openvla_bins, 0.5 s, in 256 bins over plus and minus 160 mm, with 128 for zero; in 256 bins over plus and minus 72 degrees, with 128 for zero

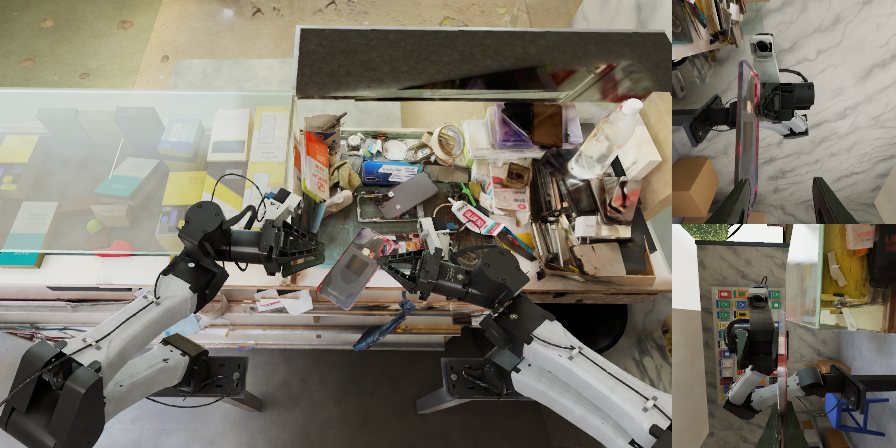R 86 68 713, -95 -26 18, 4 46 88, 4. L -30 49 685, 100 8 -4, 0 -46 -89, 44. Camera 887, 1 -47 -88

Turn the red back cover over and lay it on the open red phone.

131 123 124 127 123 123 0 128 128 128 128 128 128 124
